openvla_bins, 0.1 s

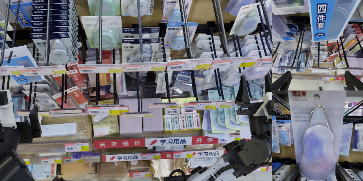R 303 -30 818, -11 -99 6, 99 -11 0, 59. L -311 56 840, -7 -57 82, 100 -7 4, 93. Camera 1213, 0 -36 -93

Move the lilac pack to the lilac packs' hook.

129 128 129 127 127 128 112 128 128 128 128 128 128 255
